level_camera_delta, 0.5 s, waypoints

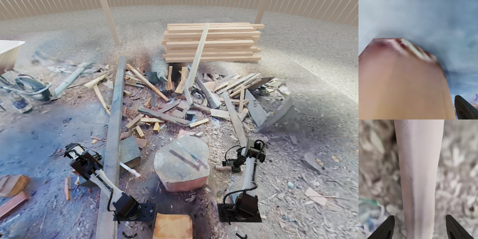R 428 1183 457, -20 98 -4, 8 5 100, 65. L -718 1008 412, -23 97 -10, 49 3 -87, 94. Camera 1157, -1 75 66, 100 2 0

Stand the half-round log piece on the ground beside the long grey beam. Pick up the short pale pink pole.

R500499501500500500435 L499493503500500501466
